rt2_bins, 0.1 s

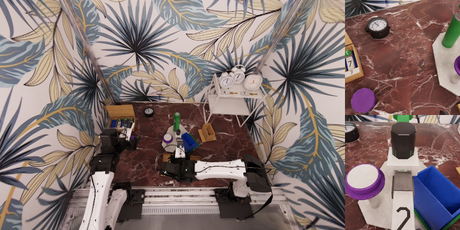R 213 8 172, 90 1 -44, 1 -100 1, 20. L 259 263 250, 77 -28 -57, -35 -94 -1, 60. Camera -94 68 887, 62 -3 -79, -1 -100 3

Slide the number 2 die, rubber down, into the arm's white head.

0 128 128 129 128 128 128 240 128 128 128 128 128 128 85
